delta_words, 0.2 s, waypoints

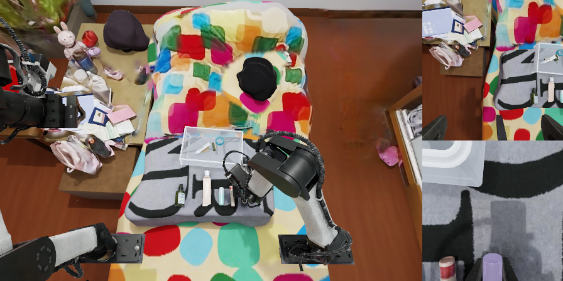R 136 937 268, 0 93 36, 100 0 0, 19. L -349 471 306, 0 88 48, 100 -1 0, 94. Camera 964, 1 89 45, 100 -1 0

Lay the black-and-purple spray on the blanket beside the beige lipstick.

R right 0 tipaway 0 close 2 L right 0 tipaway 0
